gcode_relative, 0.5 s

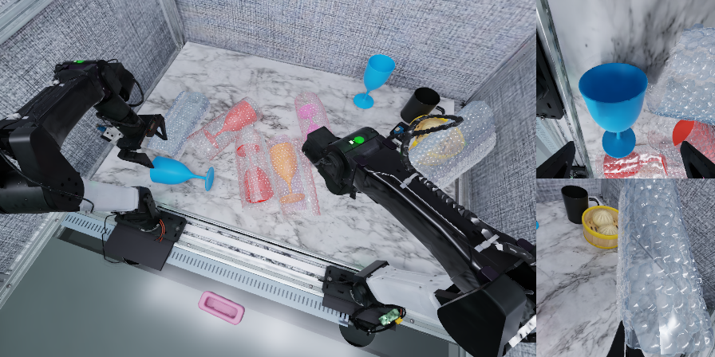R 230 -257 214, 55 -62 -56, -61 -76 24, 1. L 167 329 122, -2 -24 -97, 99 13 -5, 93. Camera -91 -80 710, 41 13 -90, 30 -95 0

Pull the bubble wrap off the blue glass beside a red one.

T1 G91 G1 X19.0 Y-36.4 Z-37.0 A0.7 B0.2 C-20.8 S0.0
T2 G91 G1 X0.5 Y0.2 Z0.8 A0.0 B-0.1 C-0.2 S92.6
